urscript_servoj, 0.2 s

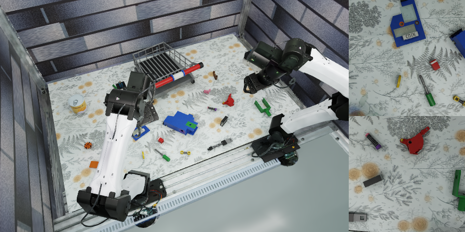R joints 43 56 74 -89 16 35, 153 -226 241, 41 2 -91, 9 -100 2, 66. L joints -35 55 79 -91 -12 -35, 153 241 265, 44 -5 -90, 3 -100 7, 94. Camera -344 303 955, 55 -22 -81, -38 -92 0
servoj([0.7588, 0.9770, 1.2866, -1.5470, 0.2809, 0.6071]) # right
rq_move(76) # right
servoj([-0.6024, 0.9544, 1.3834, -1.5891, -0.2029, -0.6074]) # left
rq_move(0) # left

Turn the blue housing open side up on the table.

servoj([0.8331, 1.0146, 1.2147, -1.3916, 0.2835, 0.6096]) # right
rq_move(77) # right
servoj([-0.5595, 0.9522, 1.3672, -1.4922, -0.0729, -0.6227]) # left
